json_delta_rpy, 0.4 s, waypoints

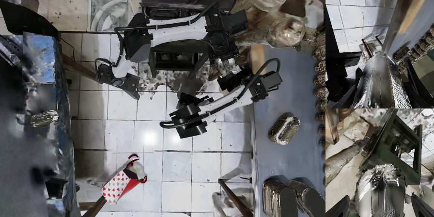R 184 -275 156, 58 24 -78, -71 62 -33, 91. L 191 -242 190, -25 -64 -72, 47 -73 49, 67. Camera -122 -42 860, 7 0 -100, 34 -94 3

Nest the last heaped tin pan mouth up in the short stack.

{"right": {"position": {"x": -1.6, "y": 5.5, "z": -9.1}, "rotation": {"roll": 1.6, "pitch": 0.8, "yaw": 0.0}, "grip": 1.00}, "left": {"position": {"x": 0.8, "y": -0.7, "z": -7.7}, "rotation": {"roll": 6.7, "pitch": 11.7, "yaw": 14.0}, "grip": 0.29}}
